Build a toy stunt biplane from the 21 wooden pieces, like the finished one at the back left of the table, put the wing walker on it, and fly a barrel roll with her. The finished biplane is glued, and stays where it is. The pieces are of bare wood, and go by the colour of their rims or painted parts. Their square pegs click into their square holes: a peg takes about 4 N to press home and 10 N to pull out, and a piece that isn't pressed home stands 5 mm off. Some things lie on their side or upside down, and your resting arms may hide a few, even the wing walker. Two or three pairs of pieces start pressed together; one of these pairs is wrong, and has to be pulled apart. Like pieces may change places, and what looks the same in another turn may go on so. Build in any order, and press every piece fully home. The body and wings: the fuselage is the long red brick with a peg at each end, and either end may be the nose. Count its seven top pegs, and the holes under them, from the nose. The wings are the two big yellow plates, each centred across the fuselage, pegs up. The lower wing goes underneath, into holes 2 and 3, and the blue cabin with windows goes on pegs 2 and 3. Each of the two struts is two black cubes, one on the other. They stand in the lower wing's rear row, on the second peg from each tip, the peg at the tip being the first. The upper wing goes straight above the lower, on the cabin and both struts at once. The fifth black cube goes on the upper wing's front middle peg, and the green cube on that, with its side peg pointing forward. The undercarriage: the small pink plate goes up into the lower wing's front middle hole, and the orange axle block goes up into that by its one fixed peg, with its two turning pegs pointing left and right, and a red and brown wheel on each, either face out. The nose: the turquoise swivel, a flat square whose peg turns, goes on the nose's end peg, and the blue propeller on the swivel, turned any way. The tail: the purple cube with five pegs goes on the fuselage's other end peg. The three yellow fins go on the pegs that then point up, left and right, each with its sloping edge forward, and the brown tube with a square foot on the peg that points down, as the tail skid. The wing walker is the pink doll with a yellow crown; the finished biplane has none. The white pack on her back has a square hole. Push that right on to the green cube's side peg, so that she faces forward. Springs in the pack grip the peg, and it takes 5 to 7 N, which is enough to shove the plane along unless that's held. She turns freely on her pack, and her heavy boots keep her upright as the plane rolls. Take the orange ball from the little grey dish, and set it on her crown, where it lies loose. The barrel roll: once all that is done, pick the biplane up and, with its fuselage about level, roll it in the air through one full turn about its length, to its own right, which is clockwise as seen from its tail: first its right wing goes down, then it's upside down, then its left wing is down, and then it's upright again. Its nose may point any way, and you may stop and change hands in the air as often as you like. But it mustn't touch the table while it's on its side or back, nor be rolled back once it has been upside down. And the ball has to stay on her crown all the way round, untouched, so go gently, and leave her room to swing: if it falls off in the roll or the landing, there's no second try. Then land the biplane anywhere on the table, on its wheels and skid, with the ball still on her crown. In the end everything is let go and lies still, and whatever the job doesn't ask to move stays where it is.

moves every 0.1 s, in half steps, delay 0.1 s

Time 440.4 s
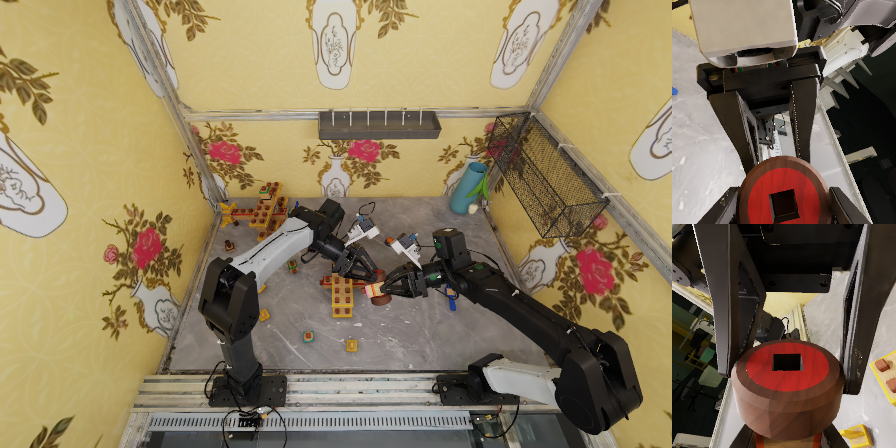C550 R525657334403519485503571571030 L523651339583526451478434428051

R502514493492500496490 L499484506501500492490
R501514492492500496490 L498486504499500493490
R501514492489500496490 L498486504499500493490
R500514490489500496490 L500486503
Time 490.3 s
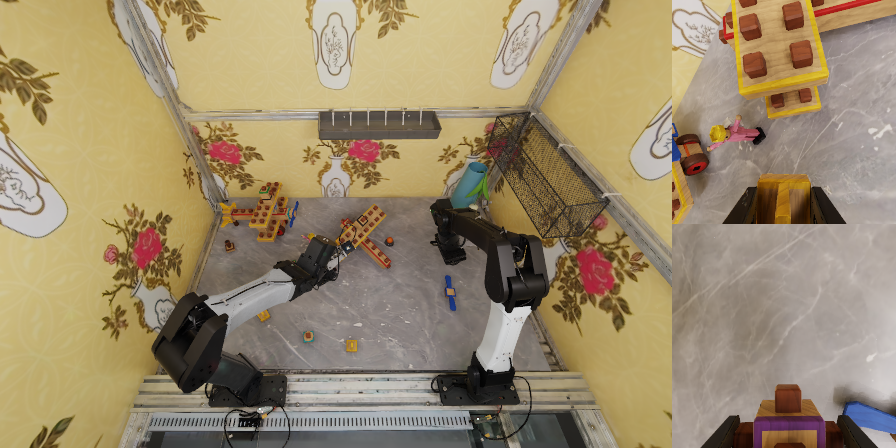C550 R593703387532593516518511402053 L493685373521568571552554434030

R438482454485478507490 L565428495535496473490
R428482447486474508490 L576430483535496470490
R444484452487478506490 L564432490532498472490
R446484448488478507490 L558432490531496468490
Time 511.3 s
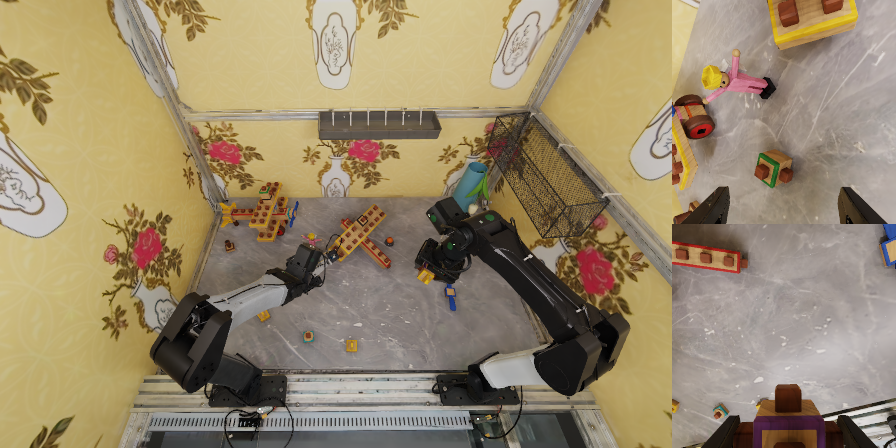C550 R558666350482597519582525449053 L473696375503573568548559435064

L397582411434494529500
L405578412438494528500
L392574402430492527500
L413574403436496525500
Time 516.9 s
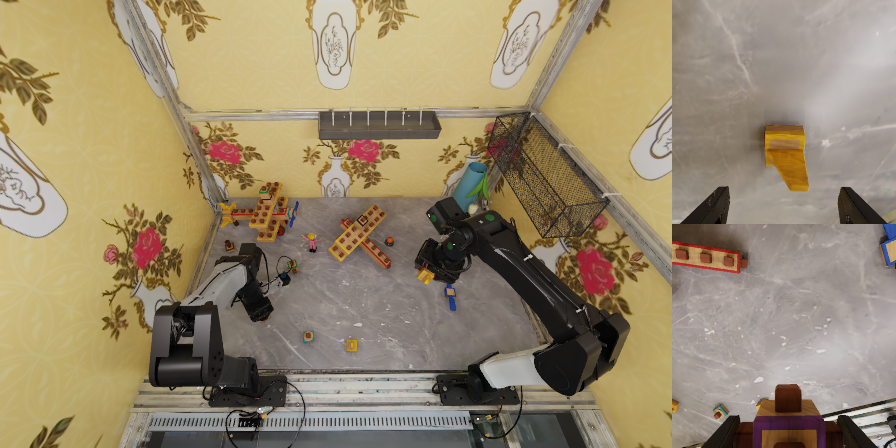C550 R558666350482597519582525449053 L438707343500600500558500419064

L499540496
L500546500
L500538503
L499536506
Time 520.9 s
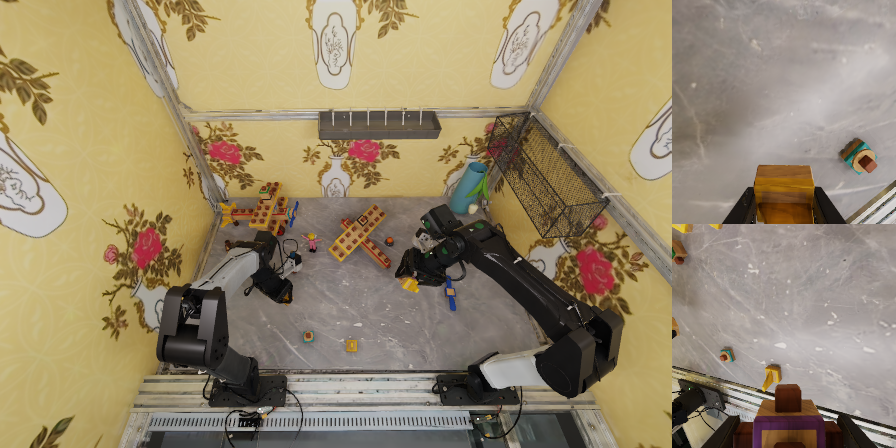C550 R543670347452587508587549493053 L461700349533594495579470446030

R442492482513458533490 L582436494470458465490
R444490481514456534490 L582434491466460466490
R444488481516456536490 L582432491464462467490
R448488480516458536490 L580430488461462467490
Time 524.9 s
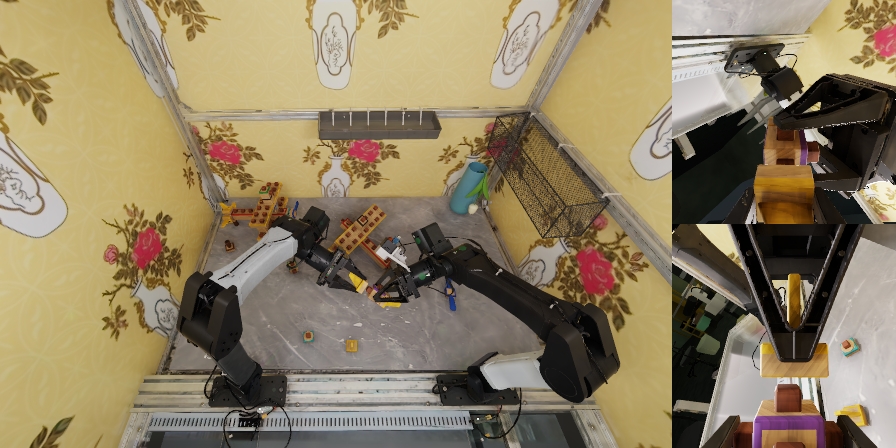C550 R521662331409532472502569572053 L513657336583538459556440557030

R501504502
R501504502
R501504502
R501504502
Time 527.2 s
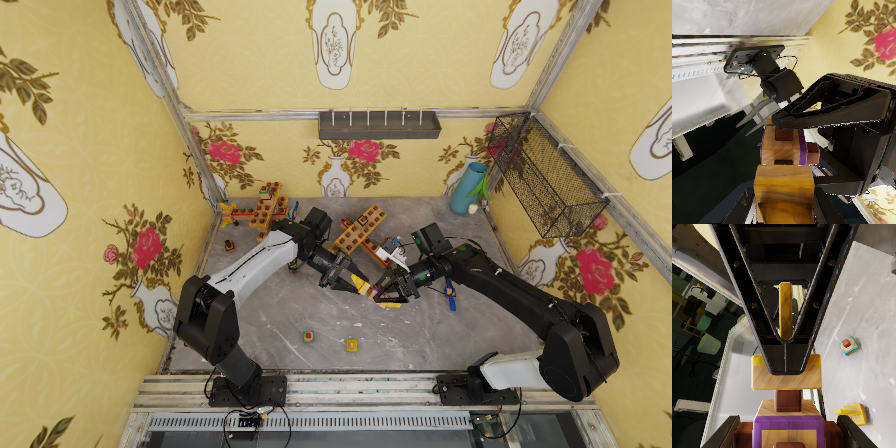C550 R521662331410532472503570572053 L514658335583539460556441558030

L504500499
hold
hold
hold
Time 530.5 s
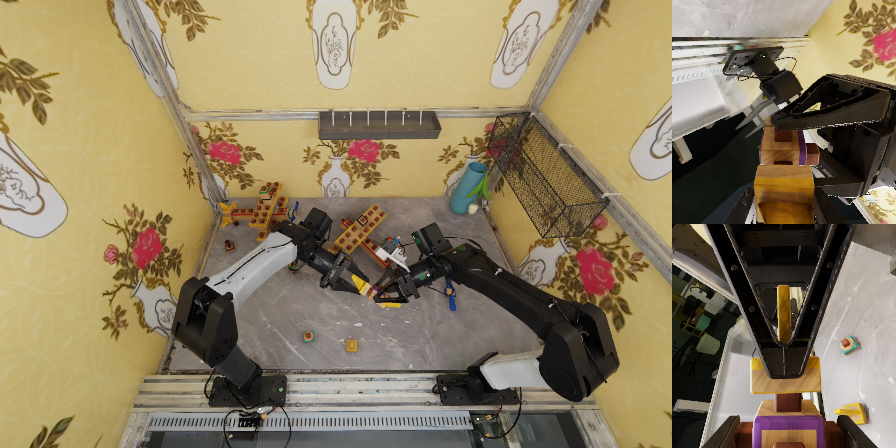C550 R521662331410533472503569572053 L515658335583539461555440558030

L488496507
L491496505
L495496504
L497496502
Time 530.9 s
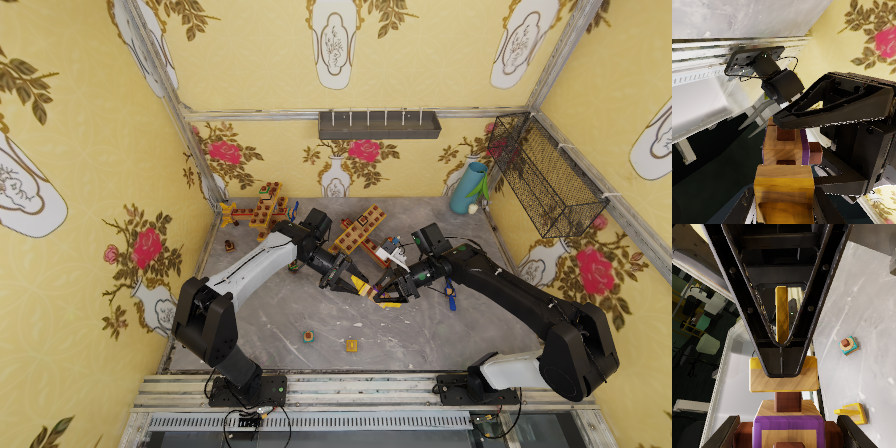C550 R521662331410533472503569572053 L514658335583540461556439556030

L497496502
L497498502
L498498504
L498498504
hold
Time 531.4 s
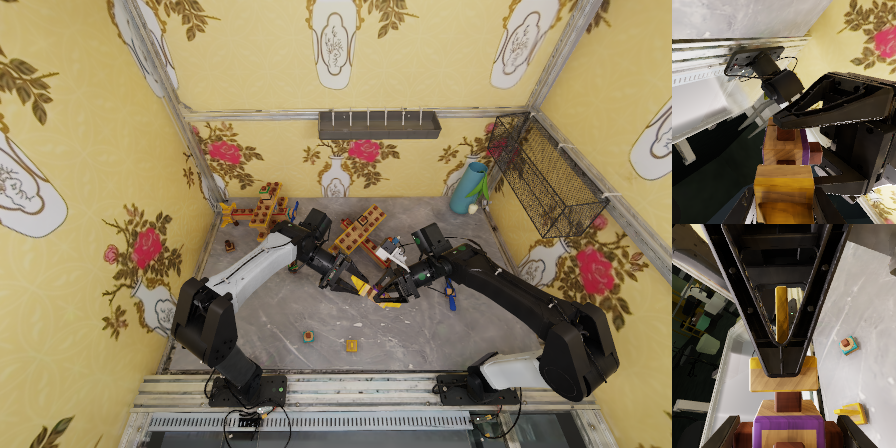C550 R521662331410533472503569572053 L514658335583539461556439557030

L498500501
L501500502
hold
L503500500
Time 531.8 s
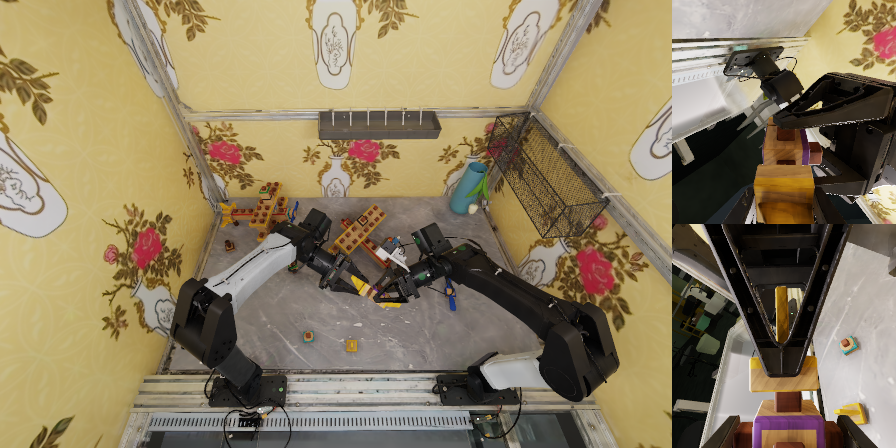C550 R521662331410533472503569572053 L514658335583539461555439557030

L504502499
hold
hold
hold
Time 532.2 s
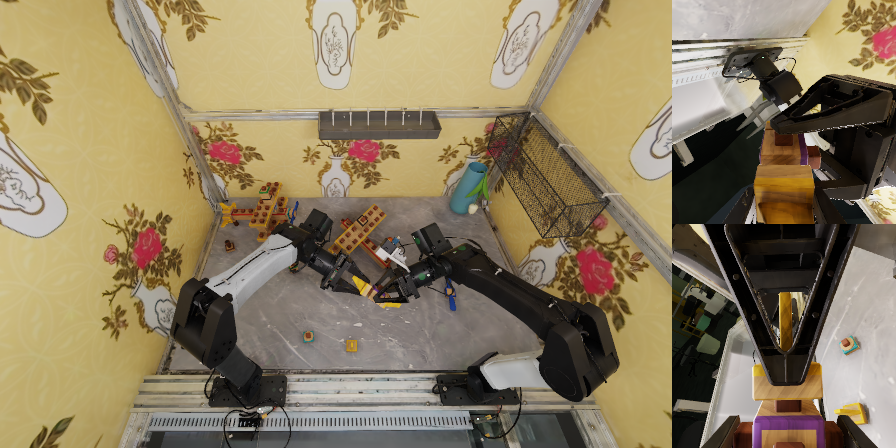C550 R521662331410533472503569572053 L515658335584539461555439557030

L496498501
L496498501
L498498501
L498498501
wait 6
R495486507507500505490 L508508491496502501490
R490474513514498512490 L519518482491504502490
R487464516520496515490 L518520481491506502490
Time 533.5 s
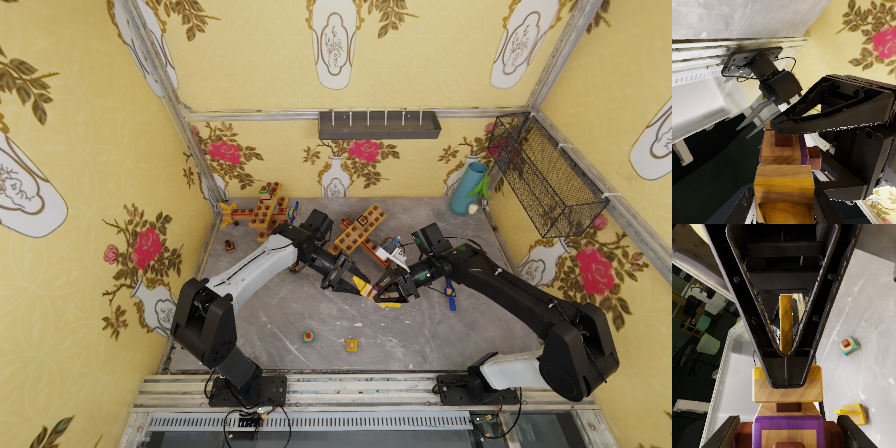C550 R521662332410532472502569572053 L516658335584538461554439558030

R484456518525496519490 L518524478492506503490
R484458518522496518490 L515520480494506505490
R486462518521496517490 L512518483495506507490
R491474512516498513490 L509512488498504504490
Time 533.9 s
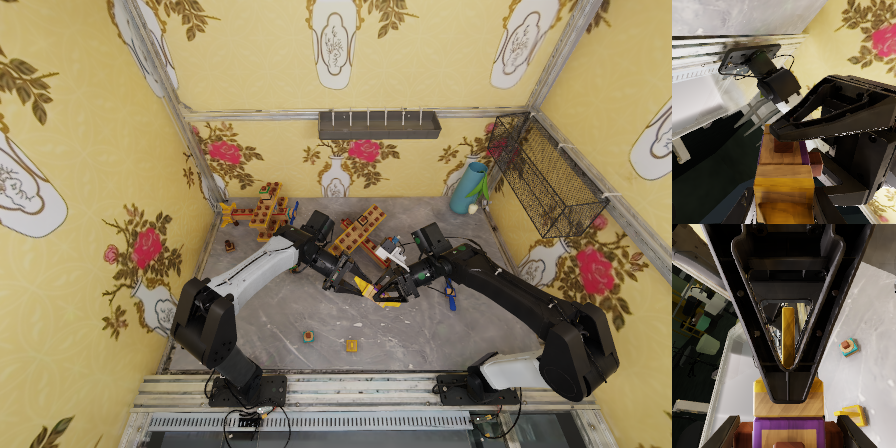C550 R520662332409532472503569572053 L517659334584537461554439558031

R495486509511498507490 L506508495500502503490
R499494506505500503490 L504504499
R501500504501500502490 L503502500501500502490
R503504500499500498490 L502500503
R505510496498500497490 L501498504501498502490
R506514495493502495490 L499496508
R509518493491502492490 L497494510503496500490
R510520490490502490490 L499492511
R511520491490502490490 L499494508
R509518493491502492490 L499496508
R509518493491502492490 L498496507
R509518493491502492490 L499496506
R509518493491502492490 L499496506
R509518493491502492490 L499496508
R509518493491502492490 L499496508
R508516494491502492490 L499496508
R508516494491502492490 L499496508
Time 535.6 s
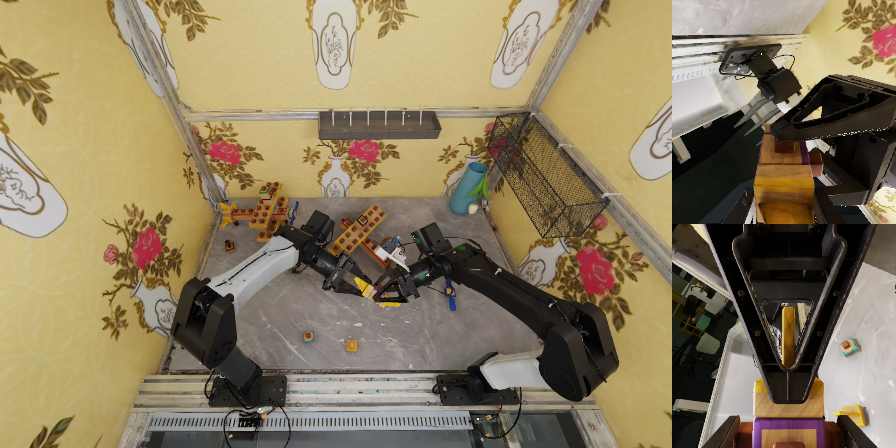C550 R520662331410532472502569573053 L517659334584537461554439558031

R508516494491502492490 L499496508
R506514495491504492490 L499496508
R506514495491504492490 L499496508
R506514495491504492490 L499496508
R506514495491504492490 L498496507
R506514495491504492490 L498496507
R506514495492502493490 L498496507
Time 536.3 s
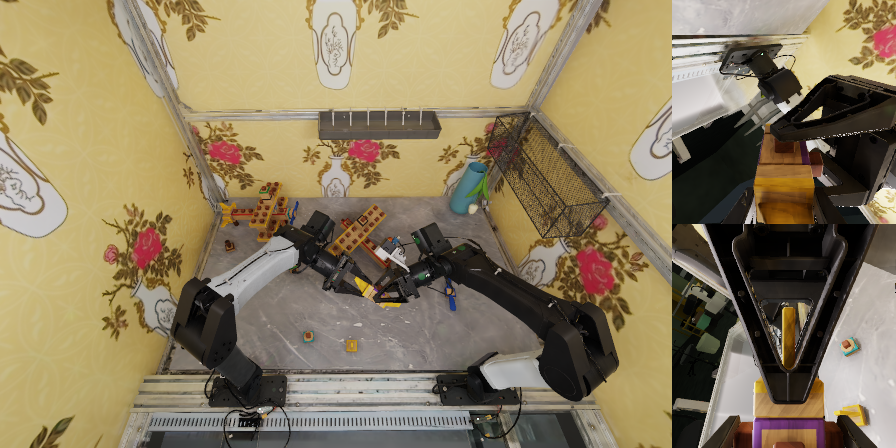C550 R521662331410532472502569572053 L517659334584537461554440558031

R506514495492502493490 L498496507
R506514495492502493490 L498496507
R503508498495502497517 L498496507
R500502500500500500517 L498496507
R500502500500500500516 L498496507
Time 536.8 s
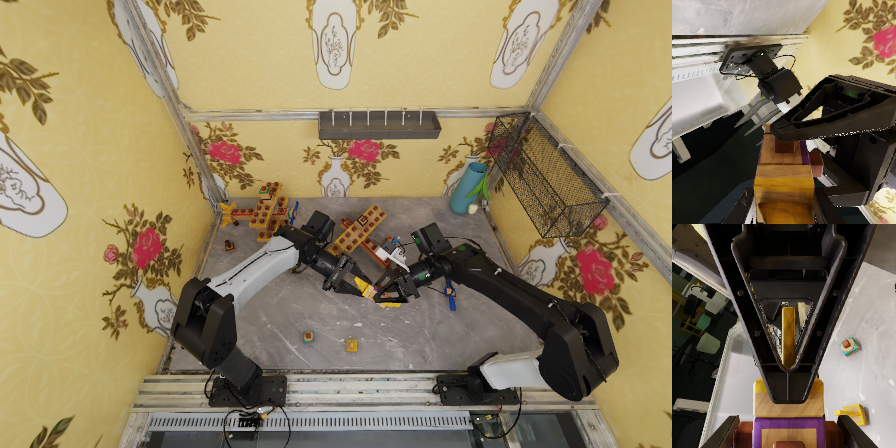C550 R521663331410533472504570571061 L516659335584537461554440559031

R494492505507498505500 L504498499
R504480512509498508500 L506500495
R519474518512496509500 L505502493
R531462524513496510500 L503502498
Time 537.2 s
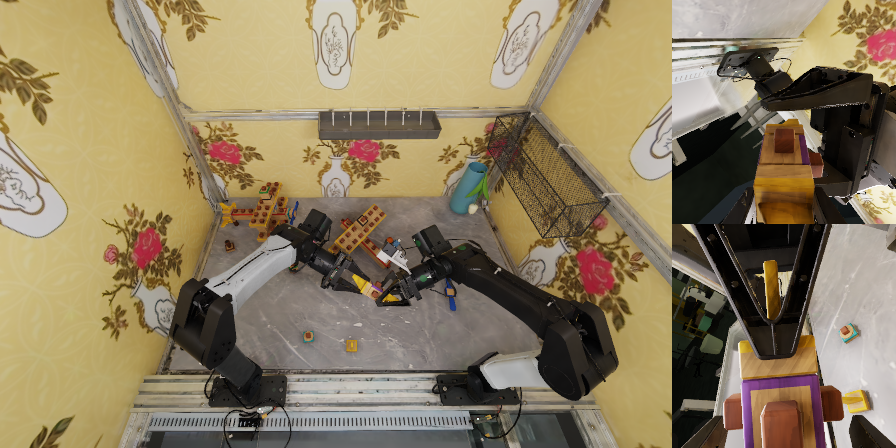C550 R524665331411536472508573567069 L516658336585537463553439560031

R535450521516494513500 L503502498
R530422525516496518500 L503502498
R522396531517498522500
R515370539520502525500
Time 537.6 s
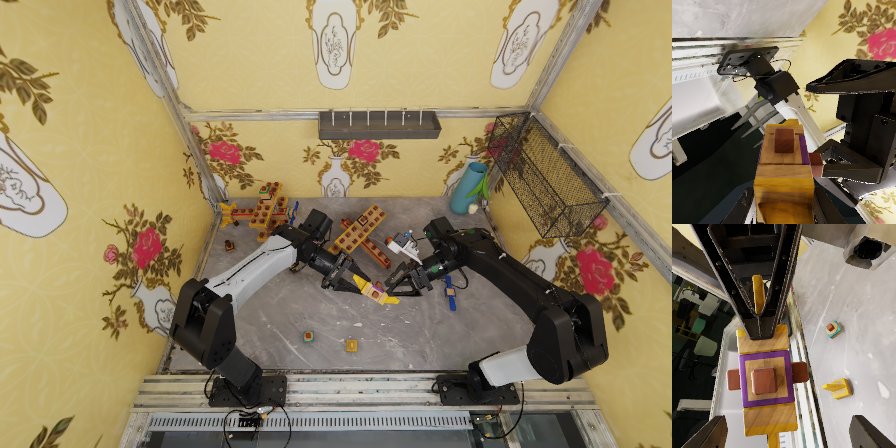C550 R531658337410537476510571570069 L516658335585537462553439559031

R511360540520506528500
R518362539517510528500
R525368544515514526500
R529404546513516523500
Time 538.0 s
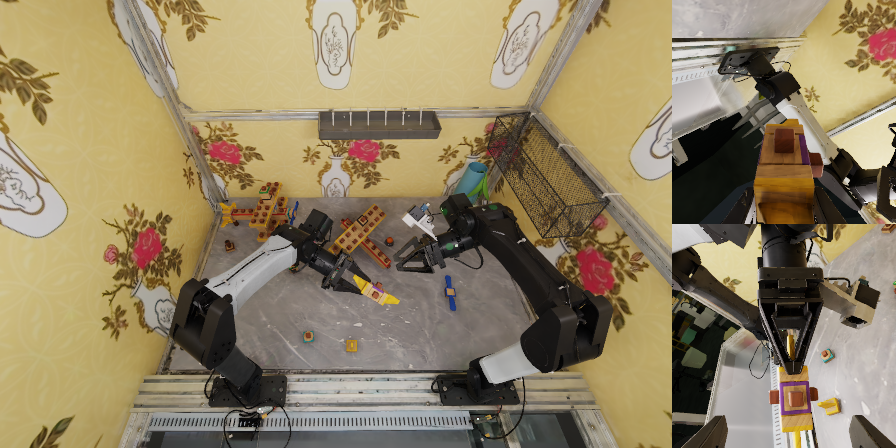C550 R536640346407533486511564576069 L516658335585538462553439559031

R527438540510514520500
R519464531508510517500
R514468530510508515500
R507466525514504514500
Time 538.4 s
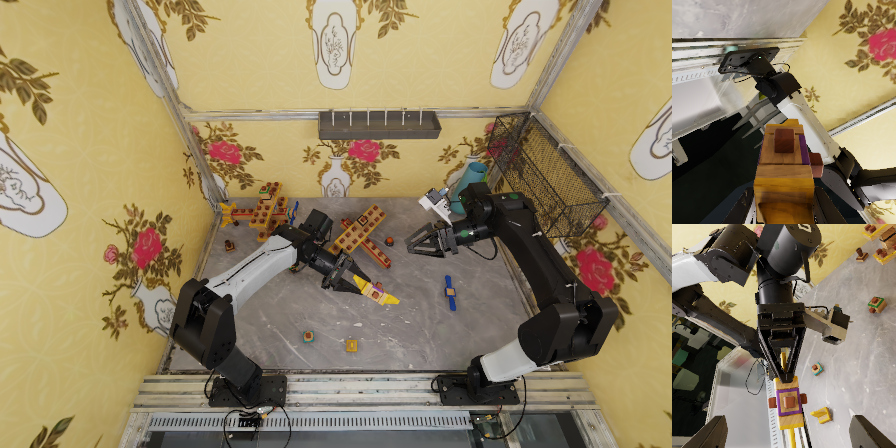C550 R541636351405531494517565574069 L516658335585538462553439559031

R505468522514502514500
R501472520514502514500
R502476519514502514500
R502478519516502513500
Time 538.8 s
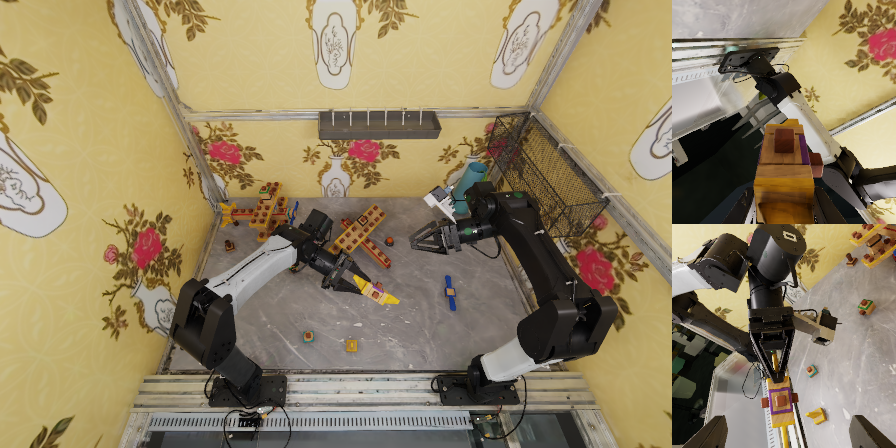C550 R544636353405531498520566573069 L516658335585538462553439559031

R502482519513502513500
R500482516513500513500
R496480514513500513500
R491480512514498512500
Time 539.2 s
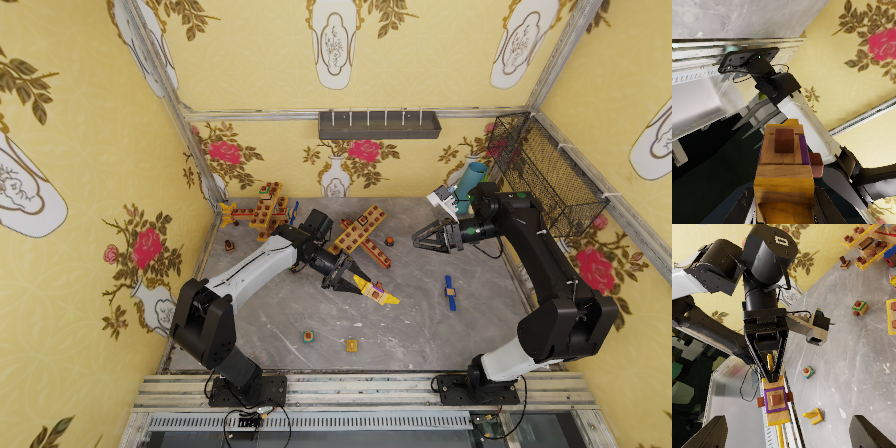C550 R545637354405531501521566572069 L516658335585538462553439559031

R490480510514498512500
R490476510514498512500
R492476509513496513500
R492476506511496511500
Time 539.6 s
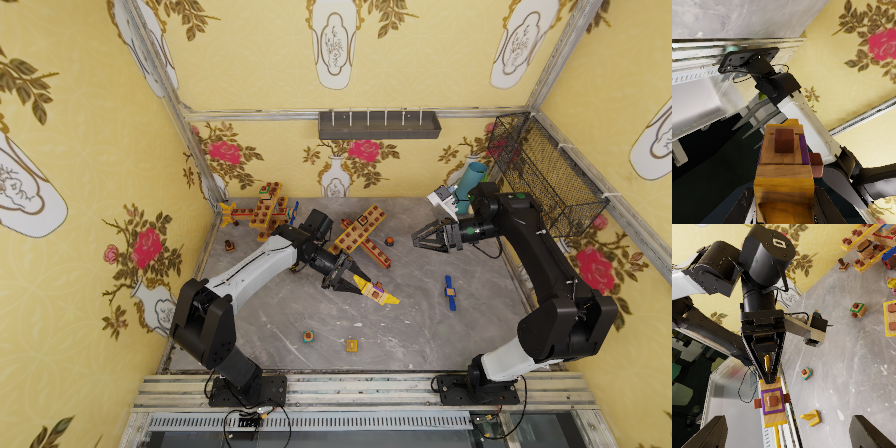C550 R545637355404529501520565573069 L516658335585538462553439559031

R492482503512498509500
R495486504509498505500
R498492504507500502500
R499496498
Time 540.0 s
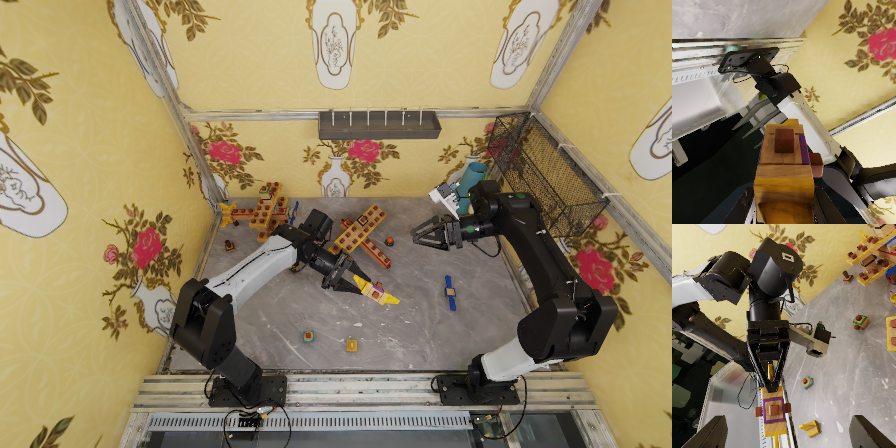C550 R544635356403525502518563576069 L516658335585538462553439559031

hold
hold
R501498494
R501498494
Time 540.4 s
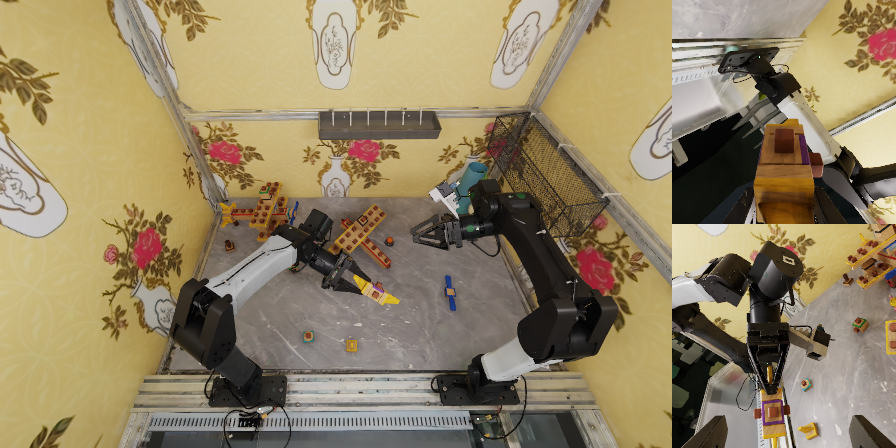C550 R544634357403525502517562576069 L516658335585538462553439559031

hold
hold
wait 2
R481508492487496490494 L492500522501494502490
R462512484477494480494 L482500542505488503490
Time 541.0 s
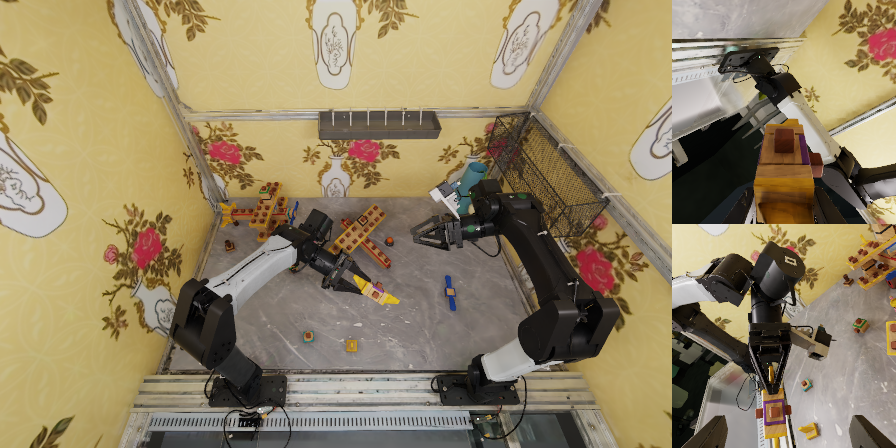C550 R544634356403525501517563576067 L516658336585538462553439559031

R447520478468494472500 L470502565507480505490
R447530481461498464500 L459506583509474508490
R452540487459504461500 L451510587507470509490
R455544492461508457500 L450512585507470512490
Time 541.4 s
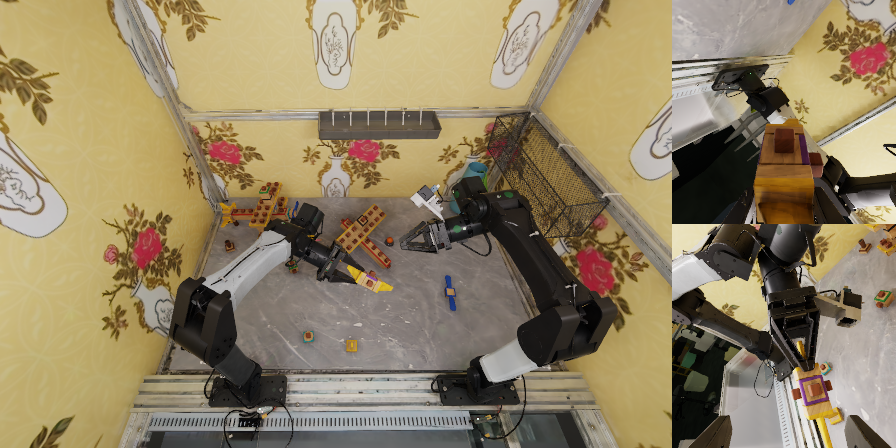C550 R535635350407534491519571568064 L512658344587540472548437561031

R474540505471510467500 L465510559503480510490
R473544508473512465500 L462508558505480509490
R468546505472512461500 L456510560503478510490
R472538507481510469500 L460508549502482509490
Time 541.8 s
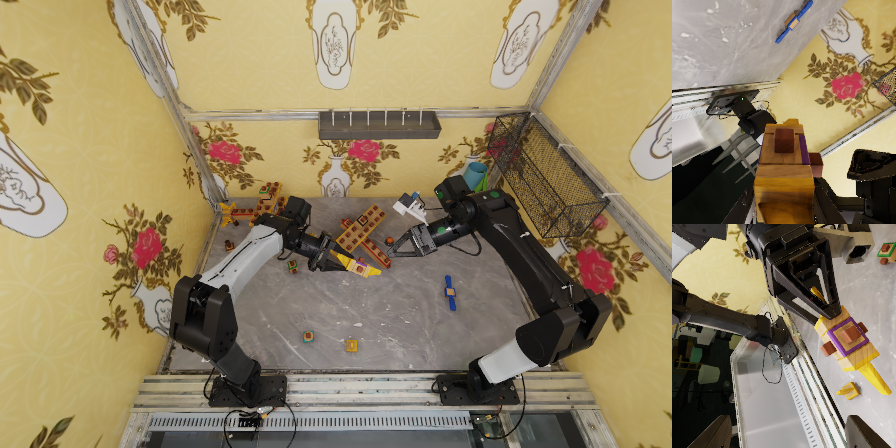C550 R529639346414548484534578553064 L505659355588545486543437564031

R468542502480510465500 L455508556502480509490
R468548502477514462500 L449508558503478510490
R475542507484514467500 L458508546502482509490
R470548501483514465500 L448510551502480509490
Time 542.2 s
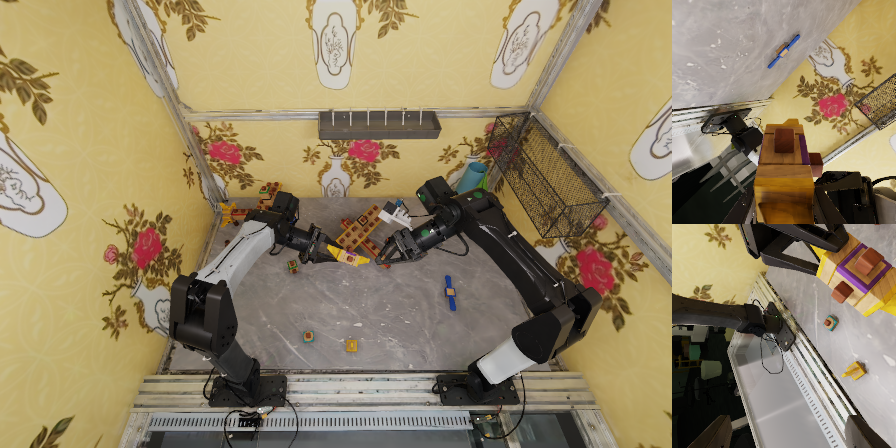C550 R524643342421557480544578545064 L499659363588548495539436567031

R468554502483518460500 L445510553502478509490
R473546508488516469500 L453508544501482507490
R469556506489518463500 L449508545502480509490
R468566505488522459500 L451506544502482509490
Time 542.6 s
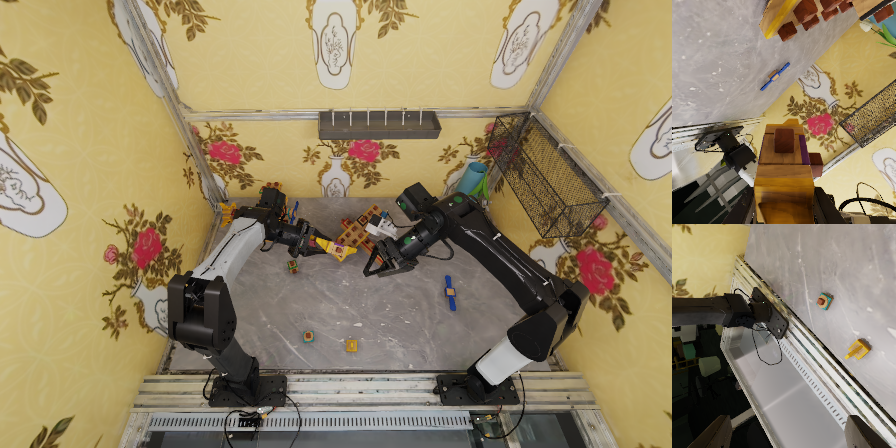C550 R519649338430568476559573534064 L491660370586551505534436569031

R463582499490524452500 L449506542502482509490
R458592492490526449500 L448508541500482510490
R475572507495522461500 L466508524499488508490
R480578510499526460500 L472506520499490506490
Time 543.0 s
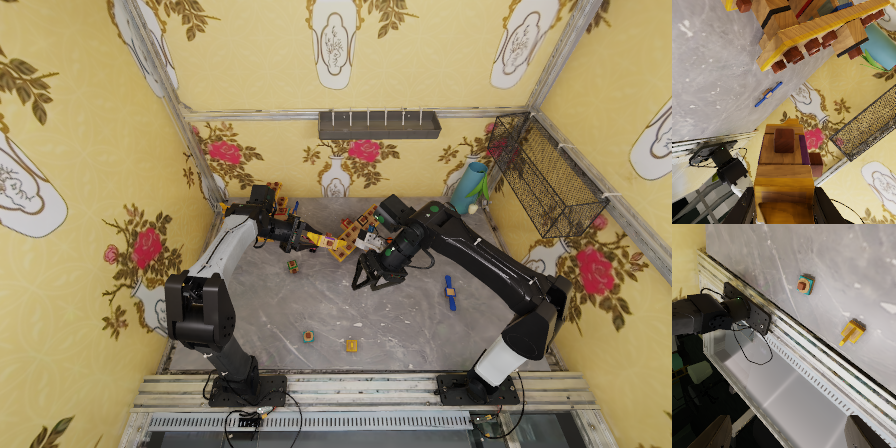C550 R513658332445579474575561525064 L484660375584553513530436571031

R479586509501526459500 L474506518499490506490
R481578508503522465500 L475506517498492504490
R481586502503520462500 L480506513498494504490
R485592504507522461500 L487504510
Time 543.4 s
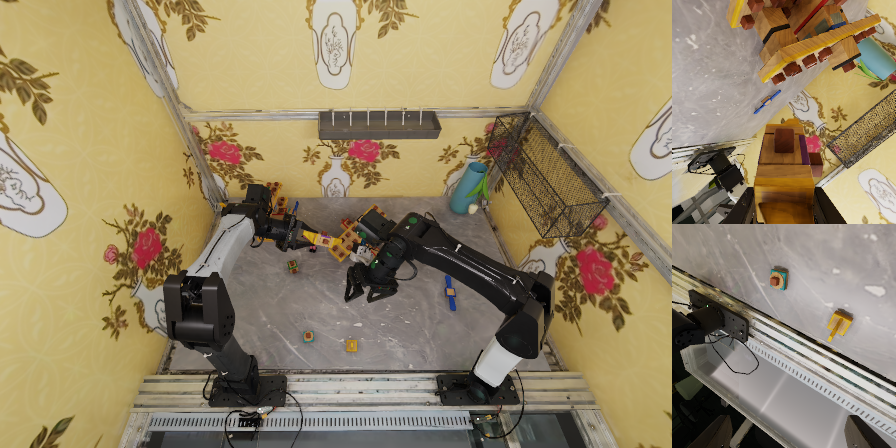C550 R510666329456587476586548517064 L482661377582554515529436571031

R487588503507520464500 L491506507
R488594497510520461500 L491504507
R489598499513522462500 L491504507
R493592501514522463500 L492504506
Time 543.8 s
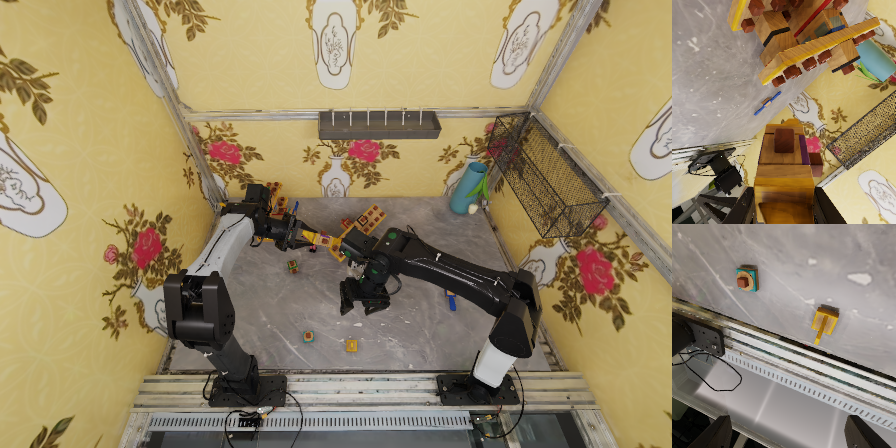C550 R508676325468592477593535512064 L482661377582555515529437572031

R496594498517522464500 L494502502
R499596498521524463500
R502588499524520466500
R503584500524520469500
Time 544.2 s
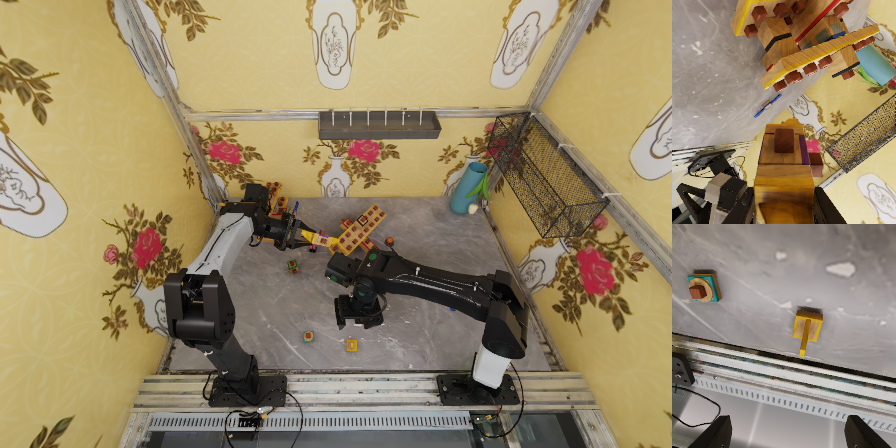C550 R507689319485598484598516506064 L481662378582556515529437573031

R504576505525518473500
R506570508524518476500
R506564508524514479500
R507552512521512481500
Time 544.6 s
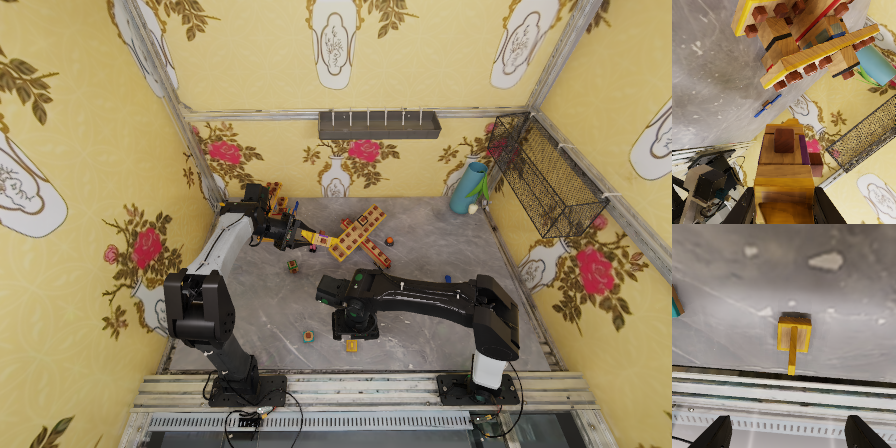C550 R507697316493599490600507502064 L481662378582556516529437573031

R505546516517510486500
R505544522515508490500
R506544521513504490500
R505544519513502490500
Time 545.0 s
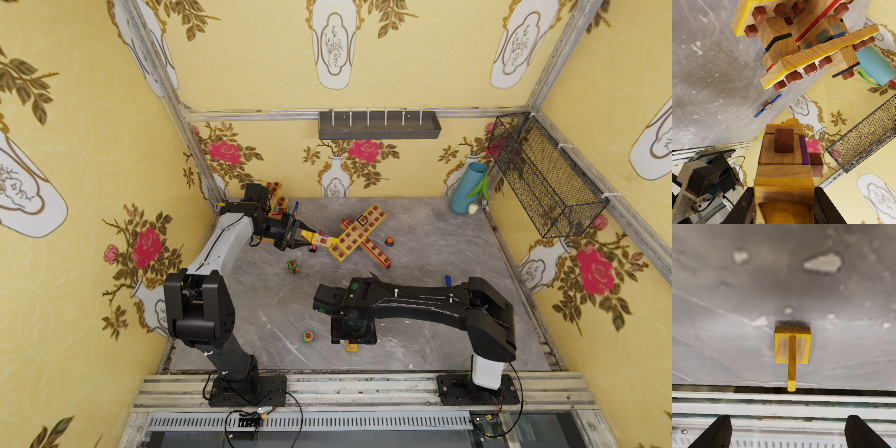C550 R507701316496600494600504498064 L481662378582556516529437573031

R504542518511502491500
R504542515511502491500
R505536516511502491500
R505532516511500491500
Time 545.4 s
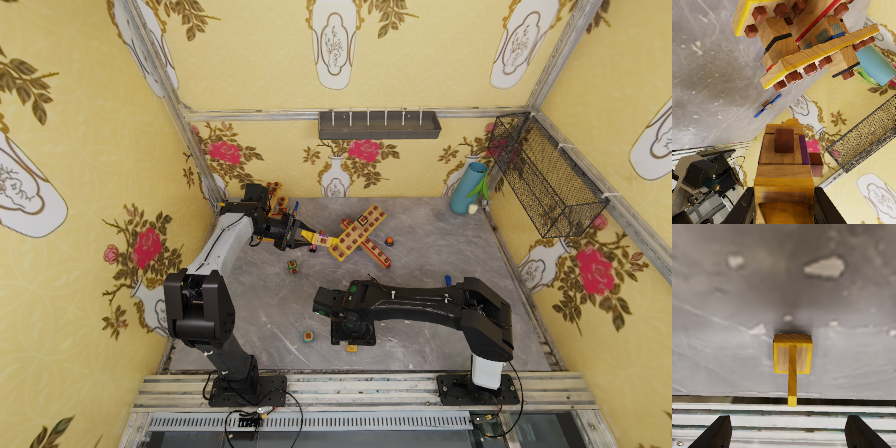C550 R507704316496600495600504497064 L481662378582556516529437573031

R507528515511500491500
R508526514511500491500
R508524514510500490500
R510524515508500491500
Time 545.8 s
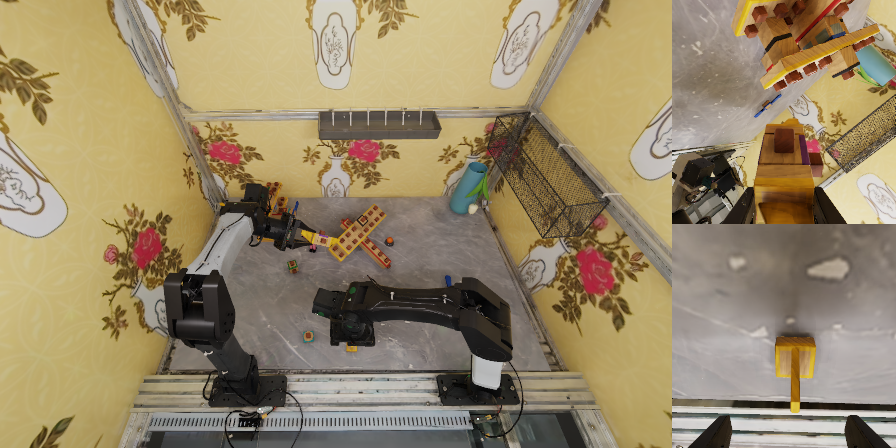C550 R506705316496600496600504497064 L481662378582556516529437573031

R508520514507502492500
R506512511506500495500
R502504506
hold
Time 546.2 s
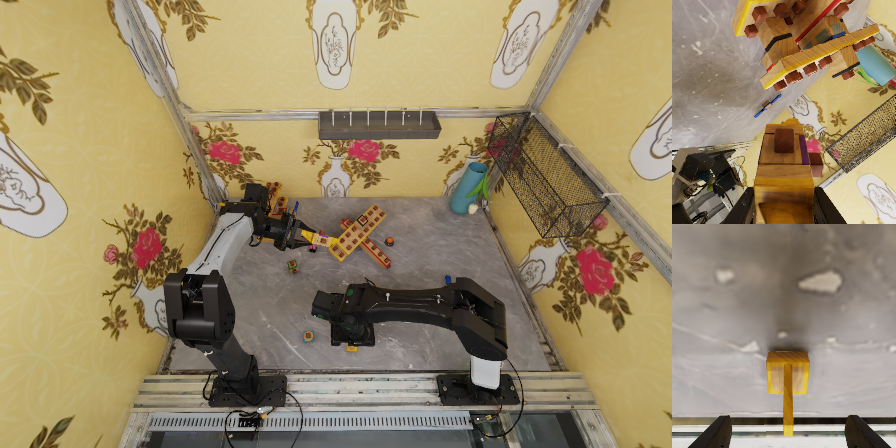C550 R507707318499600499600501497064 L481662378582556516529437573031

hold
hold
hold
R502514496
R505528493496500498500
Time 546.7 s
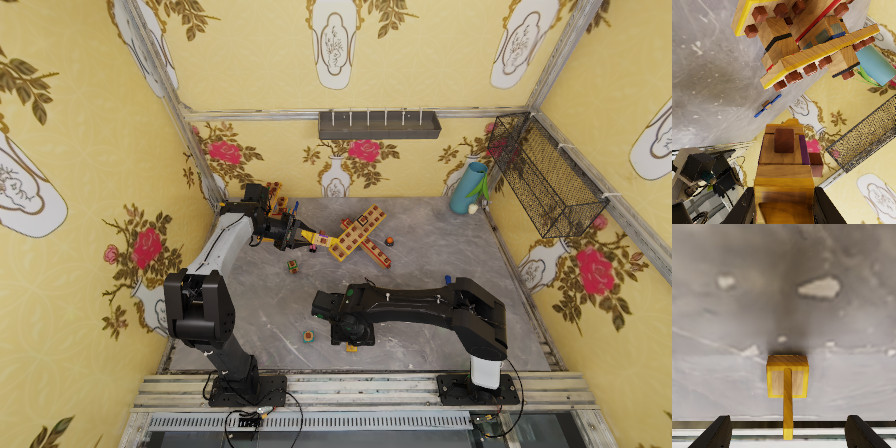C550 R507707318499600500600501497064 L481662378582556516529437573031

R503540495
R498544497
R493528498
R492524499
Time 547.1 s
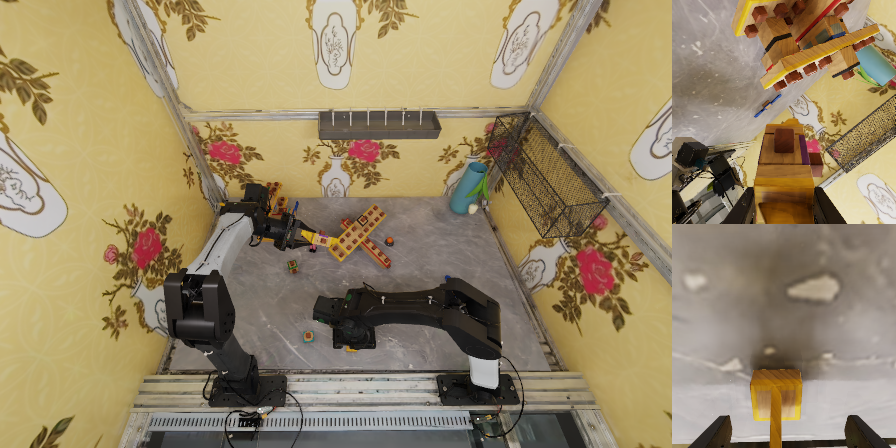C550 R509714318502600499600498498064 L481662378582556516529437573031

R490520500
R492522499
R494520499
R494516499
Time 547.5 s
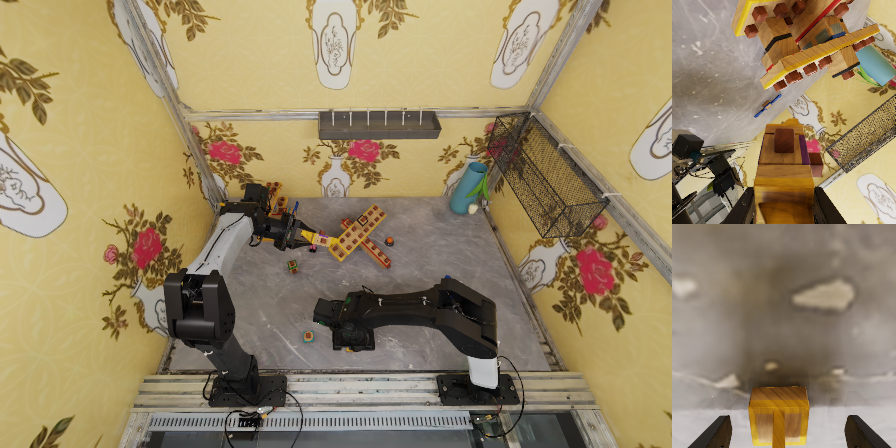C550 R509718318502600500600498498064 L481662378582556516529437573031

R494516499
R492506499499502506500
R490498500
R492494499498502504486
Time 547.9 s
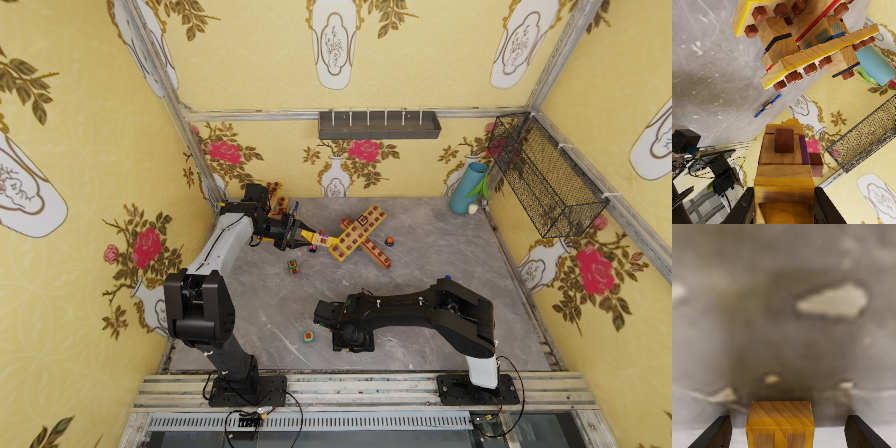C550 R508720318501600500600499497064 L481662378582556516529437573031

R492492499498500504486
R493494498498500504460
R494494499500500503460
R494494499500500503466
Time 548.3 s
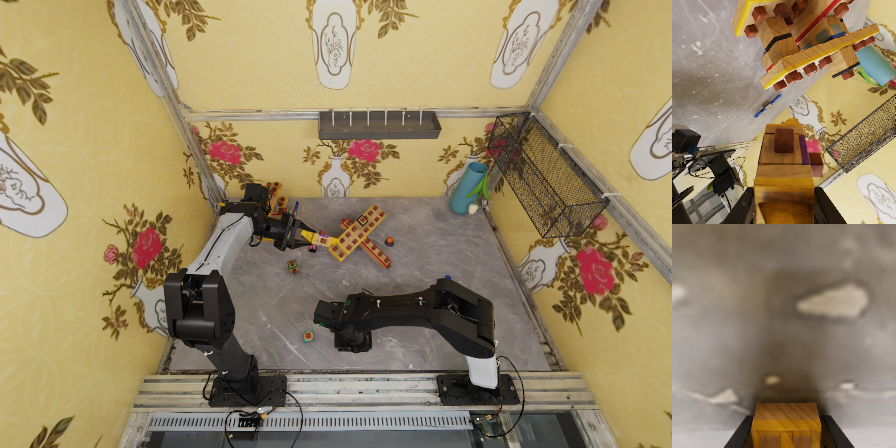C550 R508720318501600500600499497030 L481662378582556516529437573031

R494494499500500503471
R494494499500500503471
R494494499500500503471
R494494499
R494494499
R494494499
R494494499
R494494499
R494494499
R494494499
R496494501
R496494501
R497496500
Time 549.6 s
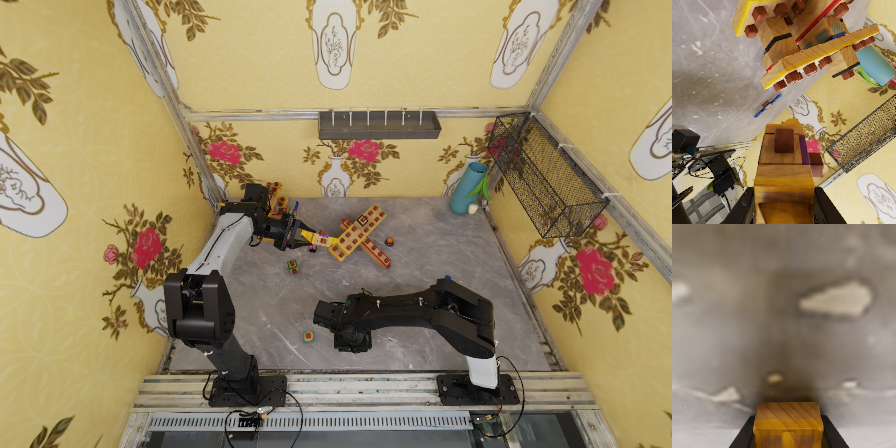C550 R508719318500600500600500497030 L481662378582556516529437573031

R498496501
hold
hold
hold
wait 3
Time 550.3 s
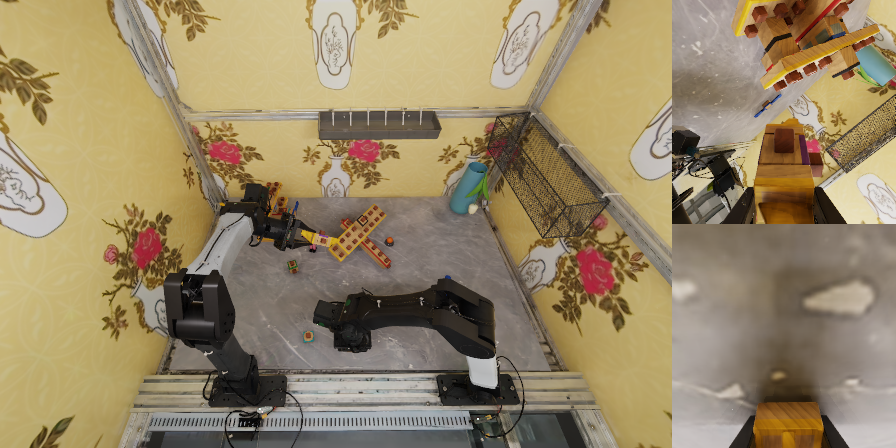C550 R508719318500600500600500497030 L481662378582556516529437573031

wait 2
R500484500 L504504492512508503490
R499466498 L508506484525518509490
R505446506492502503490 L507510474534526514490
R514434512482504504490 L504514463538530519490
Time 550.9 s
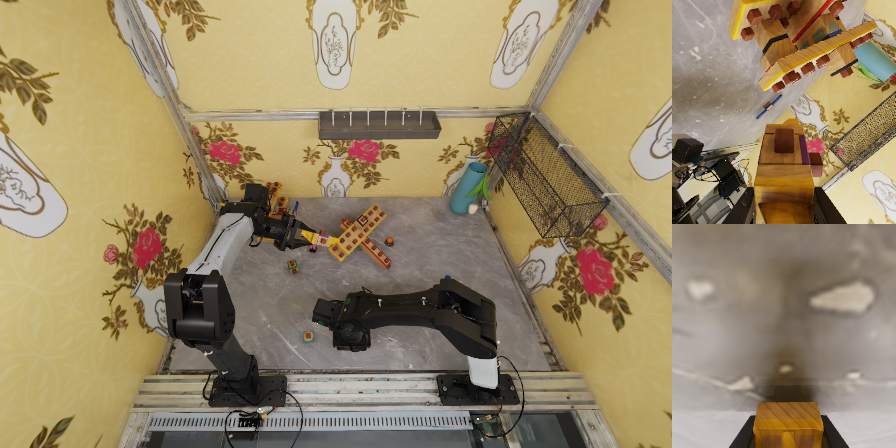C550 R506715318497600500600503497030 L481662378581556516534433566031

R526434517471508508490 L499518457540532525490
R536440523460510511490 L498524453540532527490
R538444516457508516490 L493530452536532533490
R535442508455504520490 L489536450533532535490
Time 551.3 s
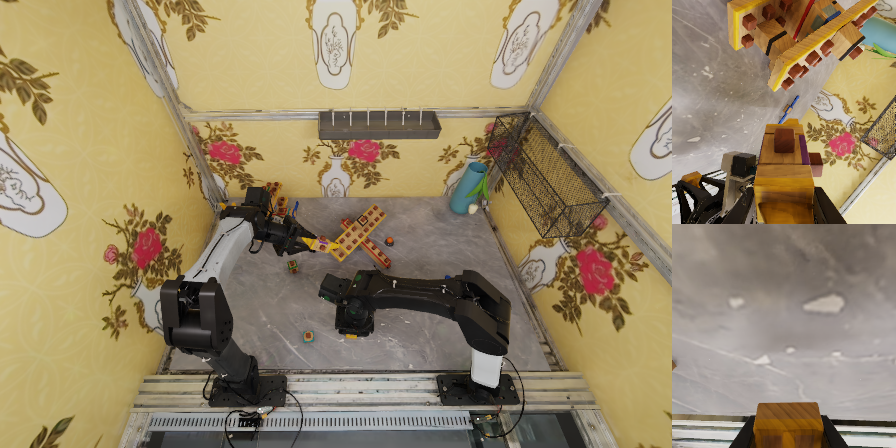C550 R508705324489599489599510489030 L481663373578560516547426548031

R528436503457502526490 L483538450531534536490
R524430504460504529490 L479540448528534539490
R522426505462504533490 L479540445525538539490
R521422507463504537490 L480540442524540537490
